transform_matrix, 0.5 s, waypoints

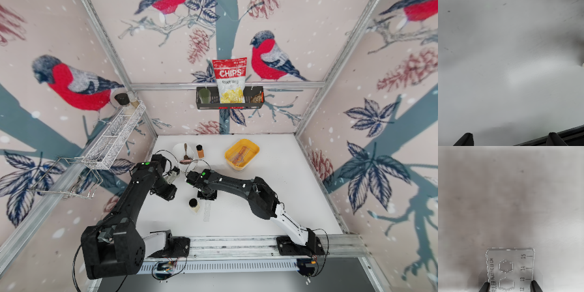R 232 125 13, 4 1 -100, -10 -99 -1, 30. L 206 321 127, -1 0 -100, -42 -91 0, 54. Camera -52 62 798, 65 0 -76, -1 -100 -1
right matrix: 0.994 -0.099 0.039 0.232 -0.100 -0.995 0.008 0.125 0.038 -0.011 -0.999 0.013; gripper: 0.030
left matrix: 0.906 -0.423 -0.009 0.206 -0.423 -0.906 -0.001 0.321 -0.007 0.005 -1.000 0.127; gripper: 0.054

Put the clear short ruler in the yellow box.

right matrix: 0.995 -0.100 0.028 0.242 -0.100 -0.995 -0.017 0.120 0.029 0.014 -0.999 0.033; gripper: 0.000
left matrix: 0.907 -0.421 -0.005 0.206 -0.421 -0.907 -0.003 0.321 -0.003 0.005 -1.000 0.127
